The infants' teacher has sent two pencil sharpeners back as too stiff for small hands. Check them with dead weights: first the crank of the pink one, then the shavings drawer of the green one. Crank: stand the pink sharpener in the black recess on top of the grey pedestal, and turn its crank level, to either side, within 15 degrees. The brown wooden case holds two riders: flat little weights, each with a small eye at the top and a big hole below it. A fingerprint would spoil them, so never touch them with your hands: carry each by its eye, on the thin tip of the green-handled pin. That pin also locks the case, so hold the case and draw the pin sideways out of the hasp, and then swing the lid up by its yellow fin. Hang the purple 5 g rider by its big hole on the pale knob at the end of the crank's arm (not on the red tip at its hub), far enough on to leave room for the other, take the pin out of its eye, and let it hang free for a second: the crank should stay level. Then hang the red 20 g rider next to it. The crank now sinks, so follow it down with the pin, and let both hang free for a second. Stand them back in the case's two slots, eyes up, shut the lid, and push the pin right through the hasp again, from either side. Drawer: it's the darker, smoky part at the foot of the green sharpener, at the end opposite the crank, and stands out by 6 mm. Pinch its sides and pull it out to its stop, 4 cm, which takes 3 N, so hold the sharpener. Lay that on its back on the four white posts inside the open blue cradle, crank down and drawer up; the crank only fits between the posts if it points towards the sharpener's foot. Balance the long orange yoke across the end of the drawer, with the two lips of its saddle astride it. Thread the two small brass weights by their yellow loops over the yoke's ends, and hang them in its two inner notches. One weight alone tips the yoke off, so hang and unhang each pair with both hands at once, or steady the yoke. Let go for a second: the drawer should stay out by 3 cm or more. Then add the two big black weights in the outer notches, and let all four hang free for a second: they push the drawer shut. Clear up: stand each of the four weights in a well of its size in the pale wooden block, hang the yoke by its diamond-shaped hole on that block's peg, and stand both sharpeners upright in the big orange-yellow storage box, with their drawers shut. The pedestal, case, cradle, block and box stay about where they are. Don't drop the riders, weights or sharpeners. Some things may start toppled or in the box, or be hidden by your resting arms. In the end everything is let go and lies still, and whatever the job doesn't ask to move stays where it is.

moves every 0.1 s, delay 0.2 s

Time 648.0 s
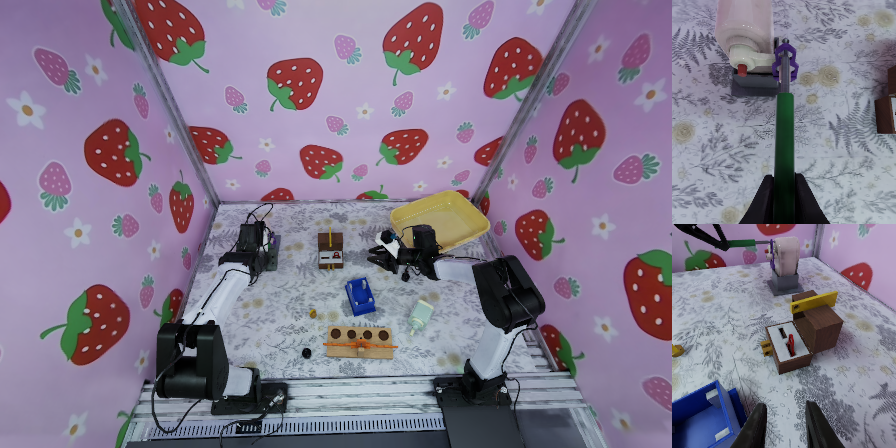C549 R526697387413536533535498594027 L444694377502582557600501496013

L501509499
L501508499500501500490
L502508497
L502508496
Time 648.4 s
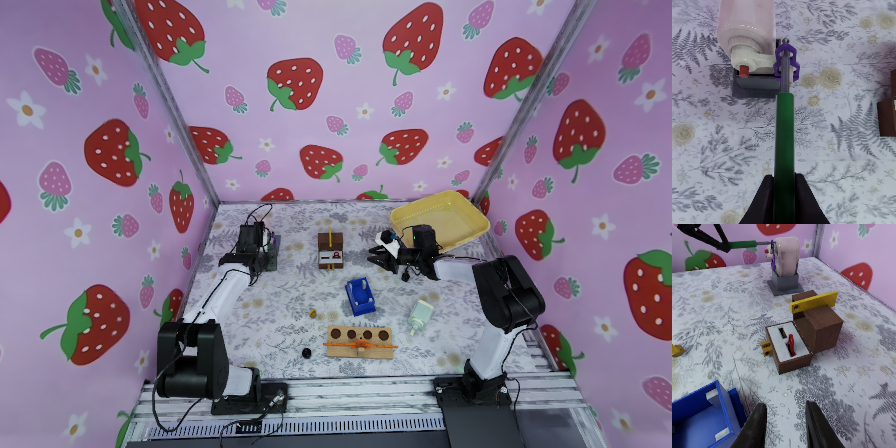C549 R526697387413536533535498594027 L444695377502582558600501497013

L501509495
L501510494
L501510494
L501509494
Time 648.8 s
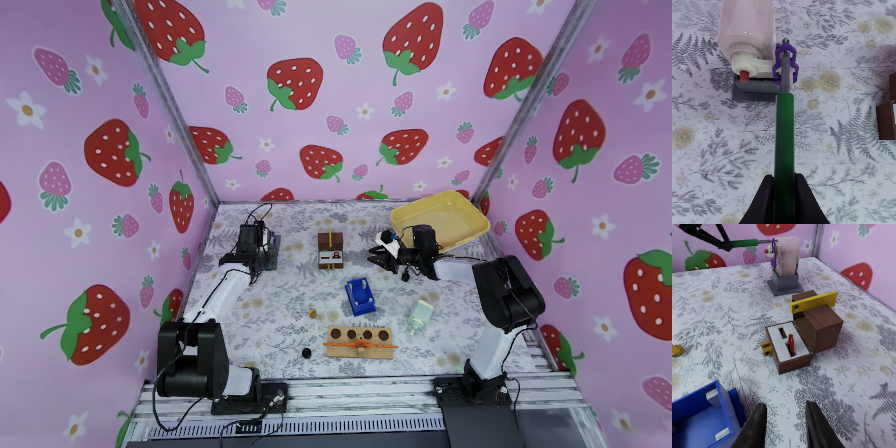C549 R526697387413536533535498594027 L444695378502581559600500497013

L501505496
L501502498
hold
hold
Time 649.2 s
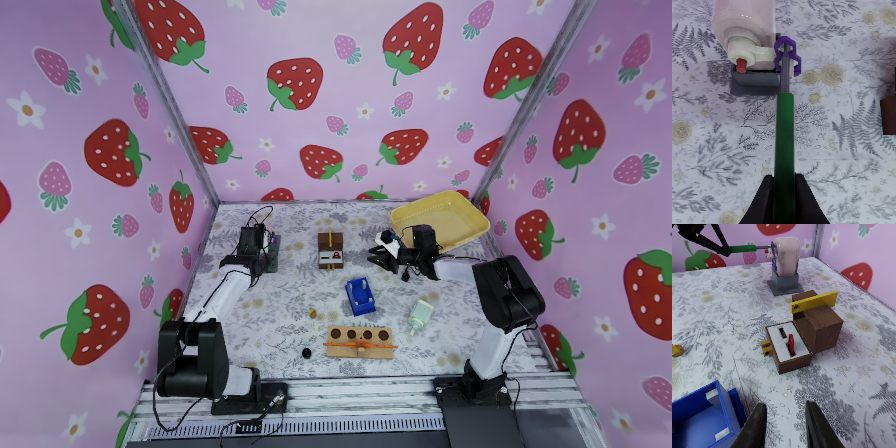C549 R526697387413536533535498594027 L444697377502582557600501497013

hold
L501500498
L501500496
L501500497
L500498498
L499495500
L500495500
